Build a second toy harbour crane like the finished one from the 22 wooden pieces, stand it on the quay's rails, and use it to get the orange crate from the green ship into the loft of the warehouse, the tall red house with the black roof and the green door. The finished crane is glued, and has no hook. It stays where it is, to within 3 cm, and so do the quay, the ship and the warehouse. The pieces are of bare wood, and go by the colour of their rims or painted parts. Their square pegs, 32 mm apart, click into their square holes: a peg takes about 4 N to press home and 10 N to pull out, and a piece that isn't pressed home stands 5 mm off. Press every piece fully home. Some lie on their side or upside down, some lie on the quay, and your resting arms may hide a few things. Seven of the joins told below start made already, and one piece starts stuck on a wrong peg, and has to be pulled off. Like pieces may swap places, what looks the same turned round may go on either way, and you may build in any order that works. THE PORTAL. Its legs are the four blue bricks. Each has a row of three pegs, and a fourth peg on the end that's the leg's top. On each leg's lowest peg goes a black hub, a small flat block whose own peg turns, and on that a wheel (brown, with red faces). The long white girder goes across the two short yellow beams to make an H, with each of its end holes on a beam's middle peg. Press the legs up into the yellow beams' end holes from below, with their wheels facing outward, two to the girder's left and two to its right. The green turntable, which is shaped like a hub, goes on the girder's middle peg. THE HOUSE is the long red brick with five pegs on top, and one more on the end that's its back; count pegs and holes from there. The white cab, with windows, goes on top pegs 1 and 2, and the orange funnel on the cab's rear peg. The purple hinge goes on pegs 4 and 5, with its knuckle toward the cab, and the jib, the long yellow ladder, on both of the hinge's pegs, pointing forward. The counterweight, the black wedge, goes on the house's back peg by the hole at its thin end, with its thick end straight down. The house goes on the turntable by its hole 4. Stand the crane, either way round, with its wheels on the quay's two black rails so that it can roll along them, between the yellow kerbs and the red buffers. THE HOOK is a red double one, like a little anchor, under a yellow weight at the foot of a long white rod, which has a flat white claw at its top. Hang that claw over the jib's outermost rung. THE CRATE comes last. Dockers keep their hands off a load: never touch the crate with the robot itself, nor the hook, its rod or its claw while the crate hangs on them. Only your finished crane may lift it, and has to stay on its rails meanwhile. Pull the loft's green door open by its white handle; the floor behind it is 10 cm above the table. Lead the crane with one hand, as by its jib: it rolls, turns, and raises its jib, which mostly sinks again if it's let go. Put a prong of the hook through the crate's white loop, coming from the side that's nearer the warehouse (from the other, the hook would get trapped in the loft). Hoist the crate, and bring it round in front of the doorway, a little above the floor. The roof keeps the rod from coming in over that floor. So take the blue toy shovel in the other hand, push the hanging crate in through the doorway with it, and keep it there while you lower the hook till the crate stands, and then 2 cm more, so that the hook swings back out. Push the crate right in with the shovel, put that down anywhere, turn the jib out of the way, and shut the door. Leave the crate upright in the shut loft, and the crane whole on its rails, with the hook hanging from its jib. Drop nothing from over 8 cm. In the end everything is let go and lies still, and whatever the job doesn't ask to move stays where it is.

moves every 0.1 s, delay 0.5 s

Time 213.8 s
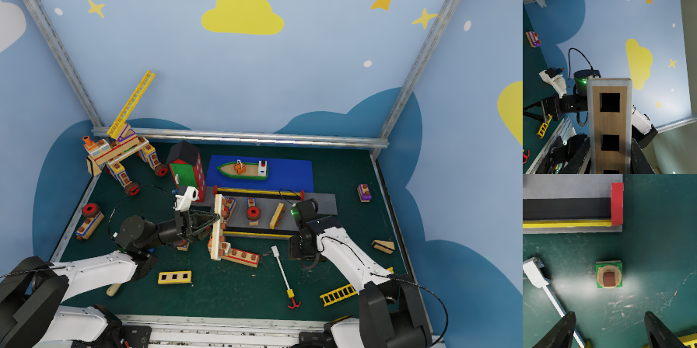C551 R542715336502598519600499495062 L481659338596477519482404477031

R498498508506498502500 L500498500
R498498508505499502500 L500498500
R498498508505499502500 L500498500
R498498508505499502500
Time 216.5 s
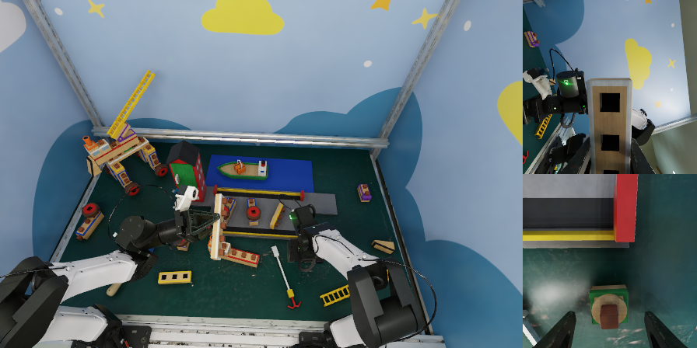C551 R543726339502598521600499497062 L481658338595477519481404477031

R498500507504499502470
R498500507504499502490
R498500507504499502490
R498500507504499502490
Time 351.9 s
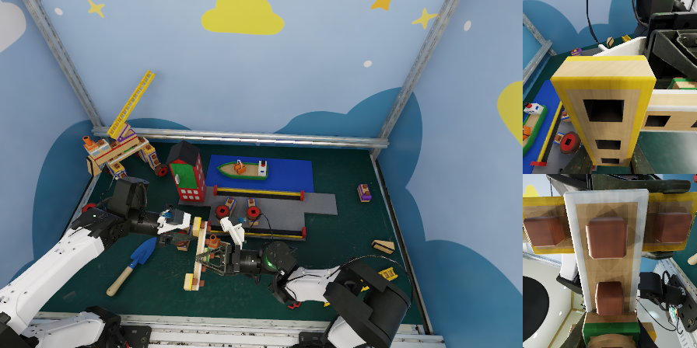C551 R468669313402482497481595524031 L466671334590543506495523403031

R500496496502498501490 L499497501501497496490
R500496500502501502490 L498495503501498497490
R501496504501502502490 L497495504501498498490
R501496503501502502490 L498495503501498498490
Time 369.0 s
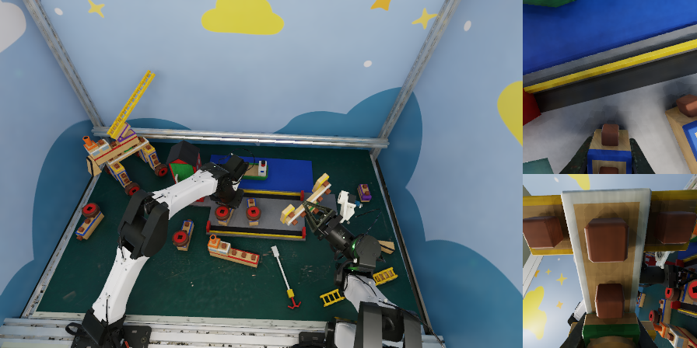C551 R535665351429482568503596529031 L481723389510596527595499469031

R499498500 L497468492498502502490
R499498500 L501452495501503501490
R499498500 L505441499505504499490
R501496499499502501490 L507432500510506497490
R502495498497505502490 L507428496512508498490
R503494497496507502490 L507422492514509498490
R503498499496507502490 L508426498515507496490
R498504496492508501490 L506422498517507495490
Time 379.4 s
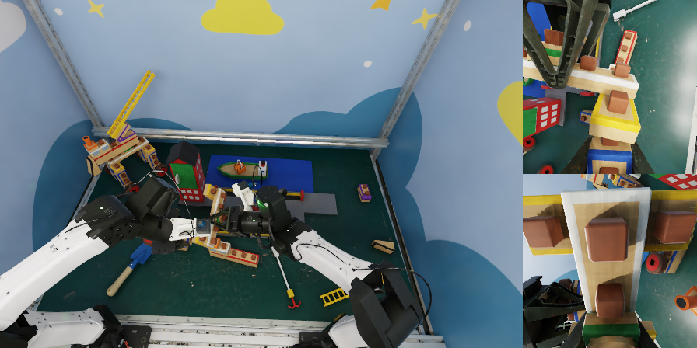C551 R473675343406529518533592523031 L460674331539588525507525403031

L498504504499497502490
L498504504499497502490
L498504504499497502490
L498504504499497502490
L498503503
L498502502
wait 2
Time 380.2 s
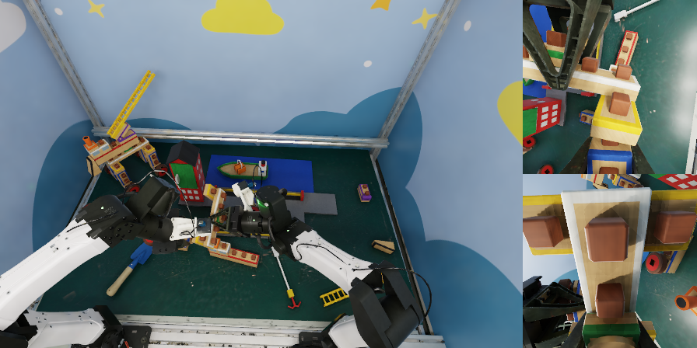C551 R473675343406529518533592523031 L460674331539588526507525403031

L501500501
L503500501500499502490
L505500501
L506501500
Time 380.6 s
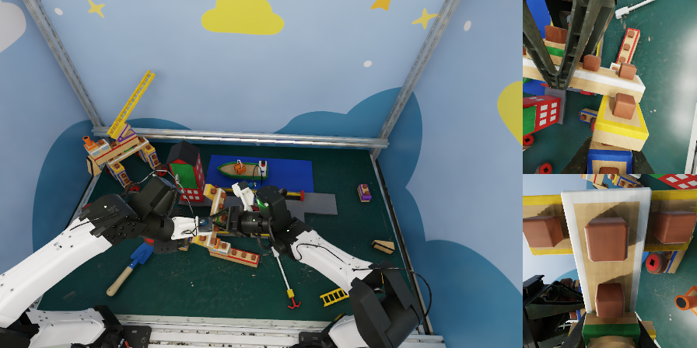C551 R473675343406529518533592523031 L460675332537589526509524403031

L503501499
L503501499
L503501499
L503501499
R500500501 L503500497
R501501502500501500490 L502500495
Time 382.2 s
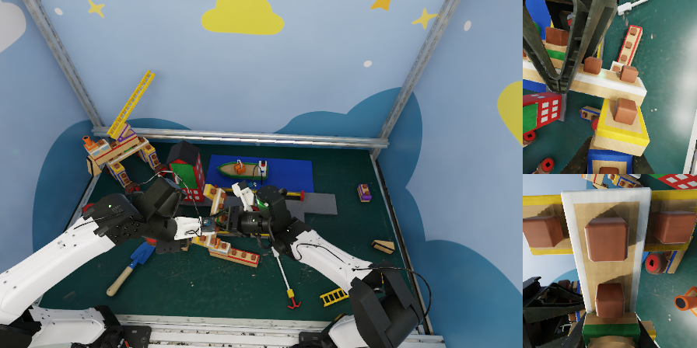C551 R473675343406529518533592523031 L461675332534590527510525404031

R501502501499501499490 L504497495
R500500500499500500490 L504498498500501499490
R500499499 L502498499
R499498498499499501490 L501498501
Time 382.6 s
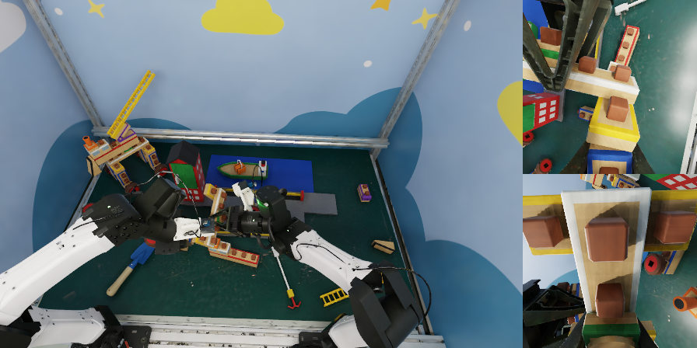C551 R473676343406529519533591523031 L460675331535590526509524403031

R500498498 L501498501
R500499499 L501498500
R500498499 L502498499
R500499499 L503498499
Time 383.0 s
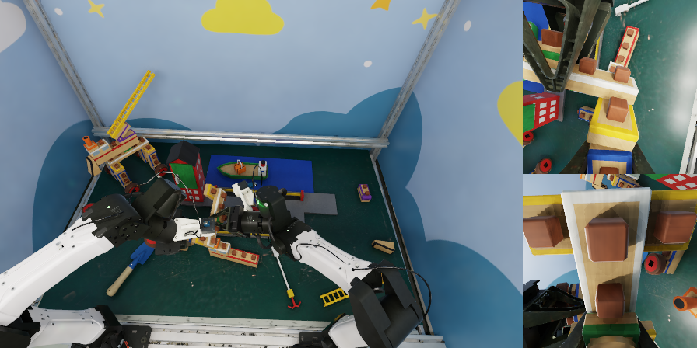C551 R473676343406529518533591523031 L461675331534590526510524403031

R500499498 L502499500
R500498498 L502498500
R500498499 L502499500
R500499499 L502498500
R500498499 L502498500
R500498498 L502498500
R500499498 L502498500
R500499498 L502498500
R500499499 L502498499
R501501502499501500490 L506497496500503498490
R502503505499503499490 L508495494500503497490
R501502504 L509495496501507494490
R501502502499502499490 L510495498502511491490
R501502502 L511494498502515488490
R500502502 L513494497503518486490
R500502502499501500490 L514494497504519485490
R500501501 L514494498504520486490
R499501500 L514494498505520486490
R499500500 L513494498505520486490
R499501500 L516492497505517486490
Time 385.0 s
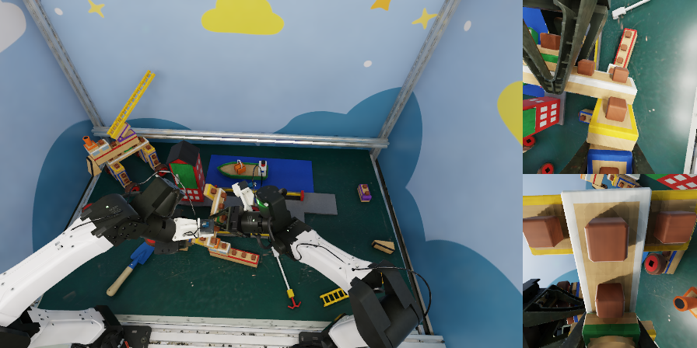C551 R473676343406529518533591523031 L461675331538589525505524403031

R499502500 L518490495504514487490
R498504501500501499490 L522485494504513486490
R498505502 L526480493504513484490
R498507504500503498490 L532475493504513483490
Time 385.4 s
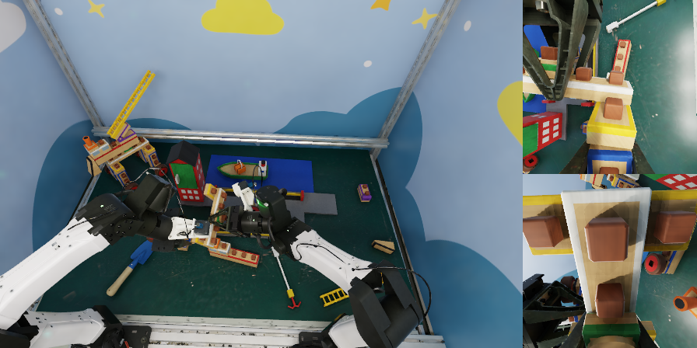C551 R473676343406529519533592523031 L461675332548586521495526403031

R497509505500503497490 L537470492505513482490
R497509505500503497490 L536470492504512480490
R497508504500503497490 L535470492503510478490
R497508505500503497490 L531472492502511477490
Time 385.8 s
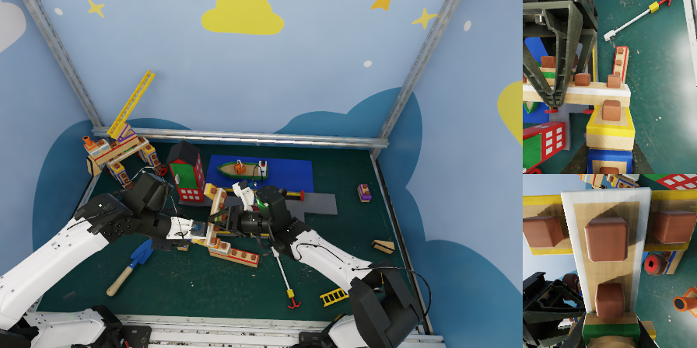C551 R473675343406529519533592523031 L462675332552583519490528404031

R498508505500504497490 L530472492502512475490
R498506504500503498490 L523479495502511480490
R499504503500502499490 L517484497503511485490
R499503502 L513488498503510489490
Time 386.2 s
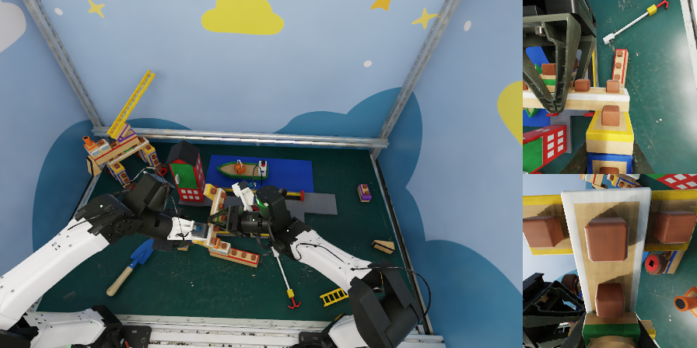C551 R473676343406529518533592523031 L463674331553583518488528405031

R499503501 L512490498503509490490
R500502501500501499490 L509493498502507492490
R500502501 L507495498501506493490
R500501500 L505497498500505494490
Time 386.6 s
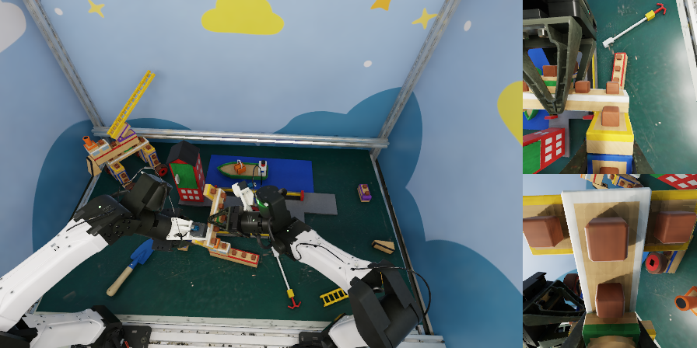C551 R473675343406529518532592523031 L463674331556581517488528405031

R501501500500500499490 L502499498500504496490
R501500499 L500501498500503497490
L500502498500502498490
L498502498500500502490
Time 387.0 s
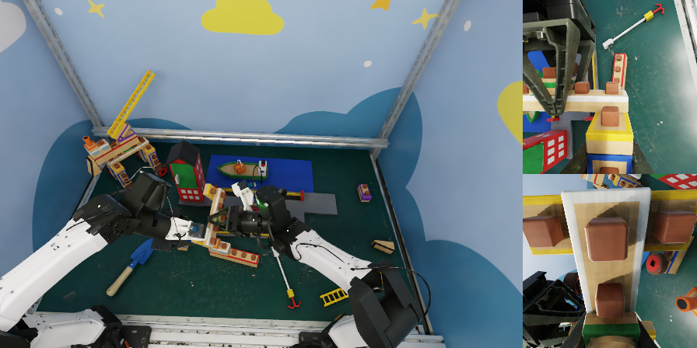C551 R473675343406529518532592523031 L463674331557581517486529405031

L496502499500497506490
L496502499499498503490
L495503500499498500490
L495503500
L497503499
L497503499
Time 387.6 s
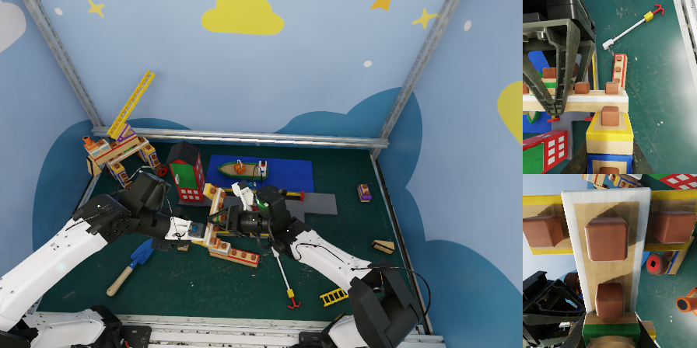C551 R473675343406528518532592523031 L463674331557581517486529405031

L497503499
L496503499
L496503499
L497502499
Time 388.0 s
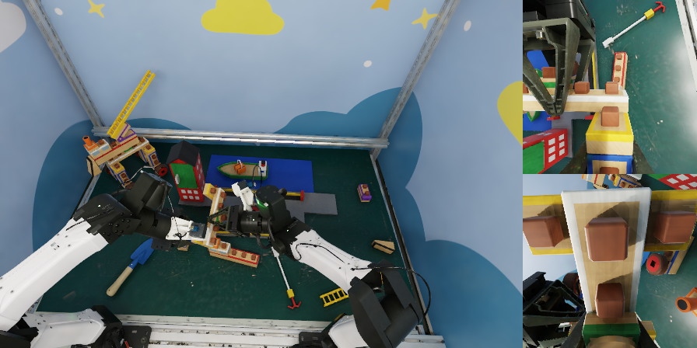C551 R473675343406529518532592523031 L463674331555581517486529405031

L496502499
L496502499
L496502500
L496501500
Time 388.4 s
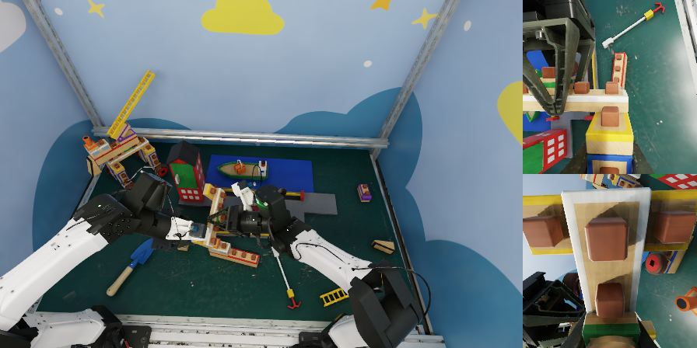C551 R473675343406529518533592522031 L463674331556581516486529405031

L496502500
L496502500
L496502500500499500527
L496502500500499500527
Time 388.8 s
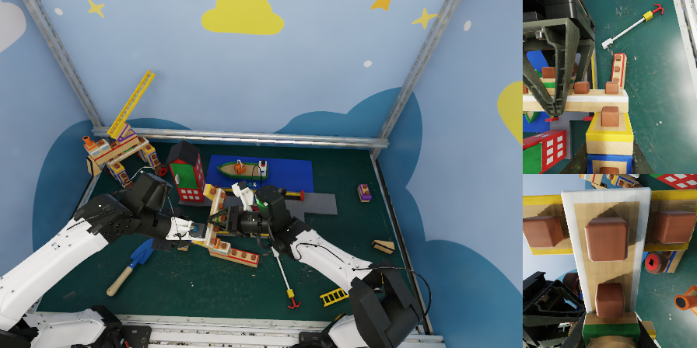C551 R473675343406530518533592522031 L463674331556581516486528405031

L496502500500499500523
R499496501 L496502498
R499495501 L496502497
R499495501 L496503497
R499496501 L490494495
R499495501 L484486493
R499495501 L480477490
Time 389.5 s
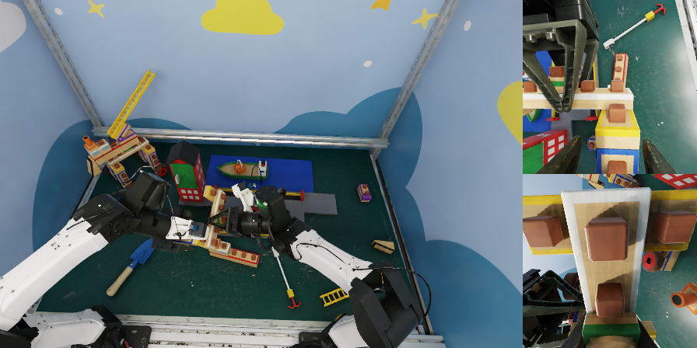C551 R473676342407531517535591522031 L463674332557581517487529405057

R499495501 L480469486
R499495501 L486478485499504500500
R499495501 L492491485497505500500
R502495502502500497490 L496501486496505501500
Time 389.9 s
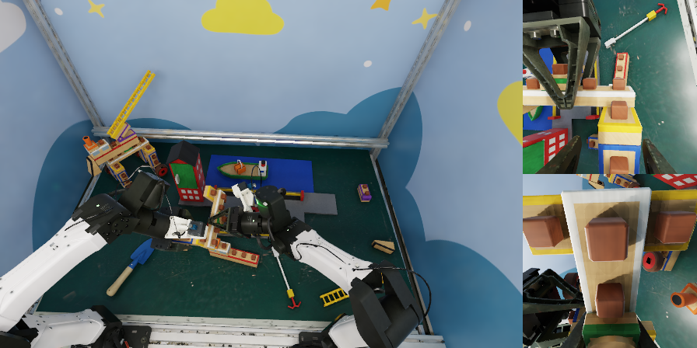C551 R473676342407531517535591522031 L462673332556581518488529405057

R505494504504501492490 L498502489497504501500
R511493506506501484490 L502502493494500500500
R515492508507500479490 L504501495491496500500
R521495508507499474490 L507502498486491501525
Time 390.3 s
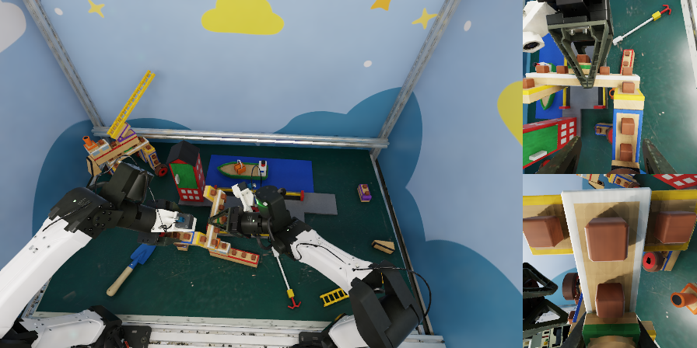C551 R473676342407531517535591522031 L457665332556580521491532406057

R526504506506498471490 L509504501483486501525
R534514505503497468490 L508507501481483503513
R539522507501496466490 L505509501481480504500
R547528507497495467490 L502508501482480505500
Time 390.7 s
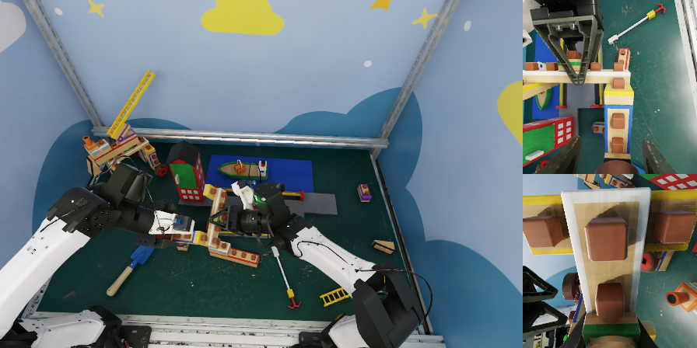C551 R474674343409538519541587525031 L456665331555581519490530405057

R552529505495494468490 L500508500484480505500
R550528501493495473490 L499508499486483505500
R550525496491495481490 L498509499488485505500
R550523493489496487490 L497509499489486505500
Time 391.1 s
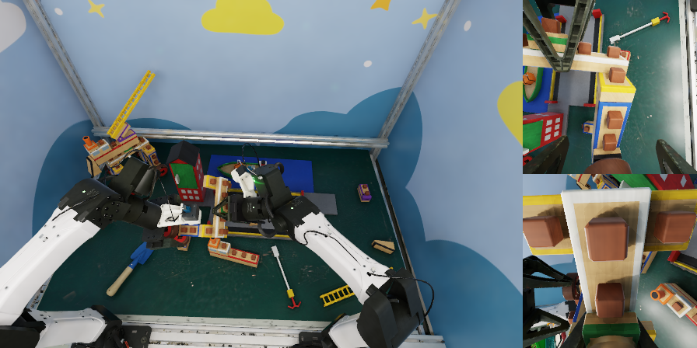C551 R479667346419554522558573535031 L459666333553583516502517401081

R552521493488498492490 L497509500489486505500
R537515490488497495490 L498507498491489504500
R533513485488498502490 L497508499491488505500
R534512481487500508490 L496509499491487505500
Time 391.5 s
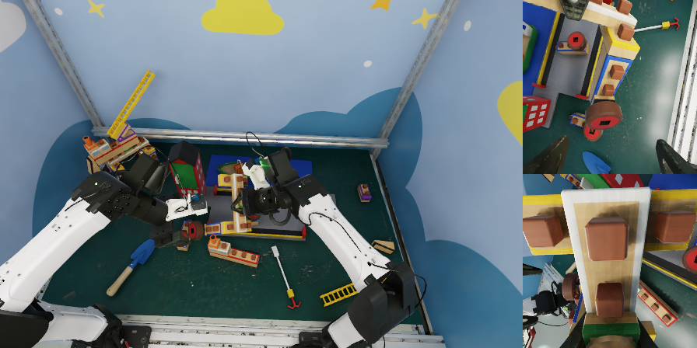C551 R493670351434572522573556538031 L460667335547587514520504402081

R540513479486502512490 L496510500491486506500
R543512478487505517490 L494513502490483506500
R538510476488505521490 L493515503490481507500
R522507476489502519490 L493512501491485506500
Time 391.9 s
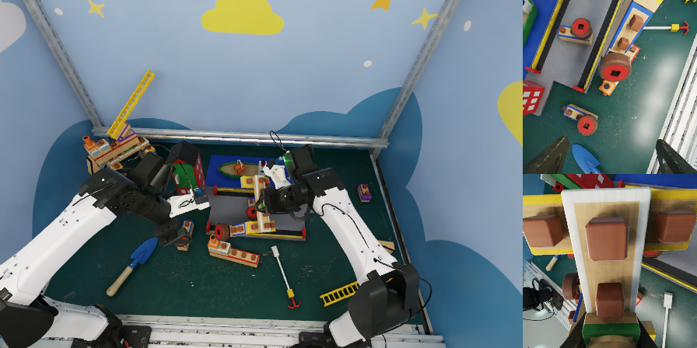C551 R508673353441578520579551534031 L460669337543589513533498406081

R517503478492503521490 L491514502491483507500
R517502478494505524490 L489516503491481508500
R521503476495508528490 L485520505491477509500
R524502480498511529490 L483523505491475509500
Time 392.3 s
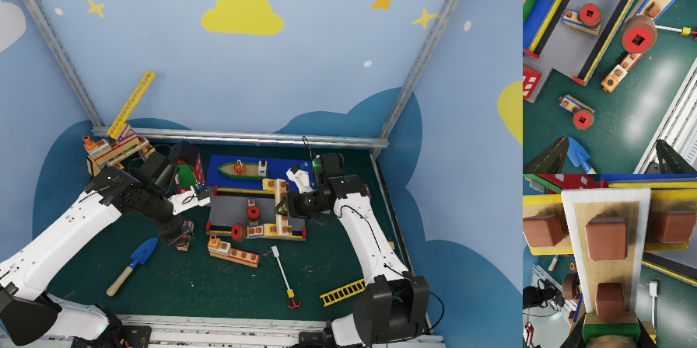C551 R523677351436573522577560524031 L459671338539591513547493412081

R519499482501510530490 L480527505492475510500
R516497483503510530490 L478531506492474510500
R512494485504509528490 L475536508493473510500
R509493486504507527490 L473538510494473511500
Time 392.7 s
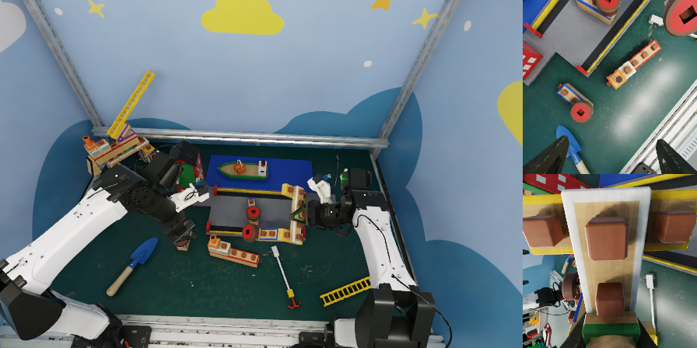C551 R533680347428563528568571516031 L457674340532594514562490422081

R501491489502503522490 L473540510495475510500
R496491491500500518490 L476538510497479509500
R492492491498498514490 L479535508498482508500
R492494491497498513490 L483528506498486507500
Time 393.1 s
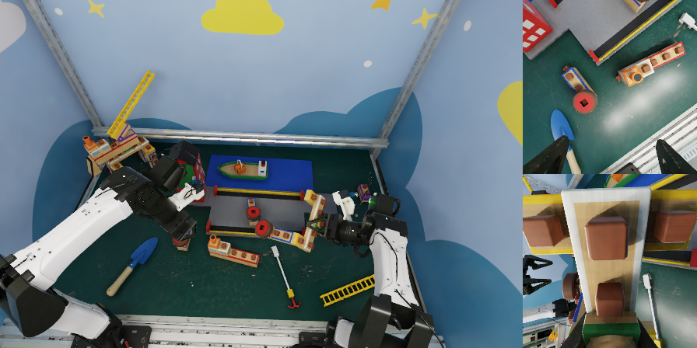C551 R543682343423547543556583510031 L453680343523596515579491439081

R492496490495499513490 L487524505498491506500
R492496490495499513490 L489523503498494505500
R492497490494499512490 L491522500497496505500
R493497491493499513490 L491521499497497505500
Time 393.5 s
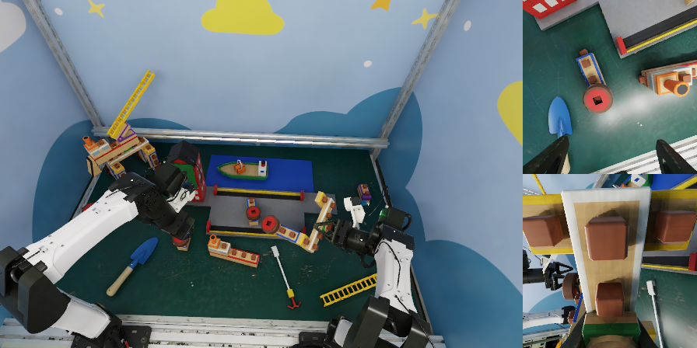C551 R546682342421536550548587513031 L447690346513598516591495459081

R493497491492499513490 L492519499497497504500
R493497491492499513490 L491519498497498504500
R493497491492499513490 L491519497496498505500
R493497491492499513490 L491518497496498505500
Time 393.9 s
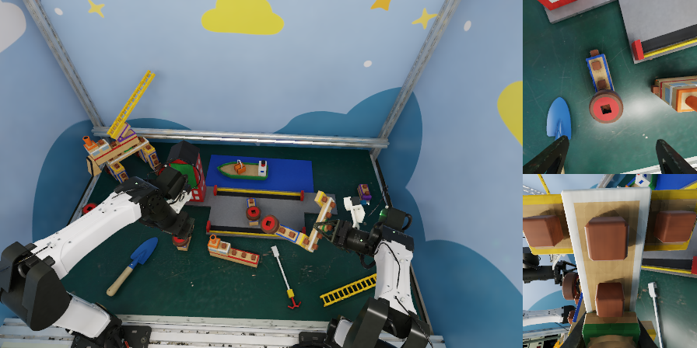C551 R546681342421534551548586516031 L445696348509598518594497467081

R493497491492499513490 L491516496496498505500
R493497491492499513490 L491513494496499505500
R493498491492499512490 L491511494496499505500
R495500492493499510490 L491510494496499505500
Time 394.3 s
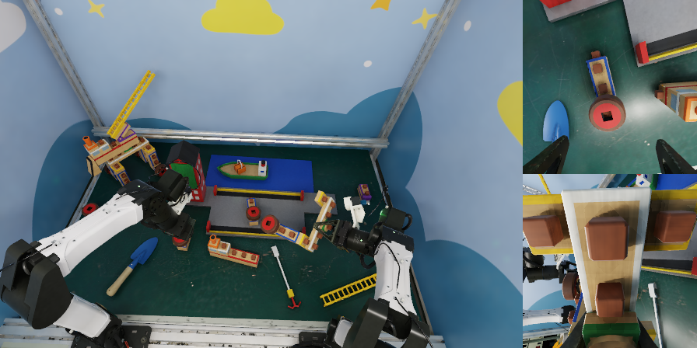C551 R546681342421534551548586516031 L445699349509598519595497469081

R496500493495499507490 L491510493496499505500
R497500495496500505490 L491510493496499505500
R497500495497500504490 L491511493496499505500
R497500495497500504490 L491510493495499505500
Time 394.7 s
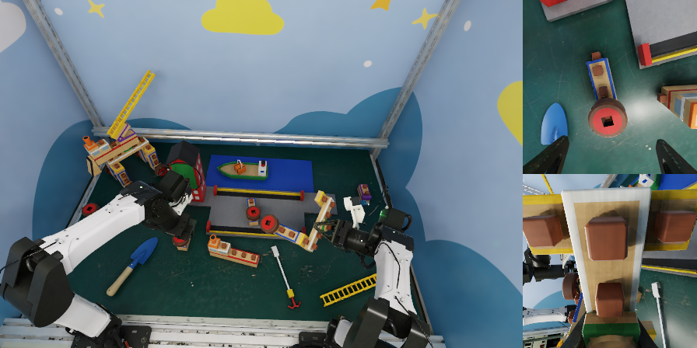C551 R545681342420532550545588516031 L445701350509598519595497470081

R497499496497500504490 L491510492495499504500
R497499496497500504490 L491510492495499505500
R497499496497500504490 L491510492495499505500
R497499496497500504490 L492510492495499504500
